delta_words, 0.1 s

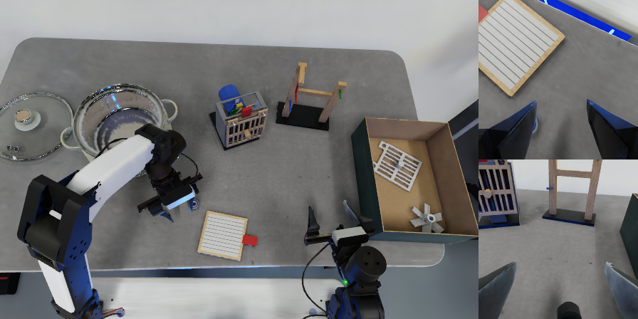R 268 750 223, -15 28 95, 99 2 15, 87. L -105 798 219, 26 87 -43, -86 1 -52, 51. Camera 852, 5 90 43, 100 -6 0

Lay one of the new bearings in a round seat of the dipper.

R right 0 L right 7 up 2 away 17 tipaway 5 tipleft 3 close 1
